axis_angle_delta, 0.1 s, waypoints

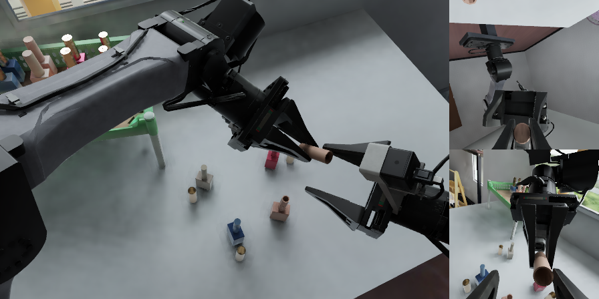R 220 -140 219, 53 83 -17, 84 -48 26, 59. L 255 -121 215, -49 -79 -37, 77 -59 25, 17. Camera 24 13 627, 49 -5 -87, -6 -100 3

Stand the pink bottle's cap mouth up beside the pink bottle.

right position: 1.0 0.4 0.7; rotation: 0.08 -0.57 -0.82 2.6; gripper: 6.0
left position: -0.8 0.5 -0.7; rotation: 0.50 0.87 -0.01 5.1; gripper: 0.1
